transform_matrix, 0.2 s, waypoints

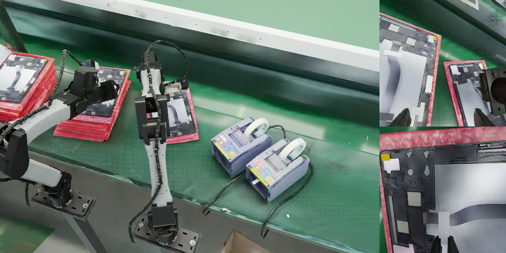R 496 12 44, 33 -9 -94, -83 -50 -24, 8. L 371 166 185, 81 0 -59, 28 -89 37, 65. Camera -379 -421 1203, 55 21 -81, 33 -94 -1
right matrix: 0.450 -0.831 0.328 0.496 -0.860 -0.502 -0.092 0.012 0.241 -0.241 -0.940 0.044; gripper: 0.008
left matrix: 0.518 0.276 0.809 0.371 0.464 -0.886 0.005 0.166 0.718 0.373 -0.587 0.185; gripper: 0.065

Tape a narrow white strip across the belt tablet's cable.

right matrix: 0.452 -0.830 0.326 0.495 -0.858 -0.504 -0.094 0.015 0.242 -0.237 -0.941 0.035; gripper: 0.006
left matrix: 0.518 0.276 0.810 0.372 0.463 -0.886 0.005 0.166 0.719 0.373 -0.587 0.185; gripper: 0.066
